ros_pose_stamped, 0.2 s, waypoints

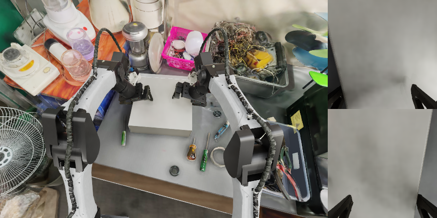R 485 -47 101, 17 38 -91, 0 -92 -39, 93. L 475 137 88, 15 -42 -90, -2 -91 42, 93. Camera 84 9 699, 50 4 -86, 9 -100 1
right_pose: {position: {x: 0.4848, y: -0.0466, z: 0.1015}, orientation: {x: -0.977, y: 0.017, z: -0.084, w: 0.197}}
right_gripper: {position: 0.0932}
left_pose: {position: {x: 0.4746, y: 0.1373, z: 0.0878}, orientation: {x: 0.973, y: 0.008, z: 0.075, w: 0.216}}
left_gripper: {position: 0.0932}

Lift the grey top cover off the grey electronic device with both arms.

right_pose: {position: {x: 0.4714, y: -0.0666, z: 0.0606}, orientation: {x: -0.986, y: 0.040, z: -0.032, w: 0.160}}
left_pose: {position: {x: 0.4683, y: 0.1544, z: 0.0611}, orientation: {x: 0.982, y: 0.026, z: 0.052, w: 0.177}}
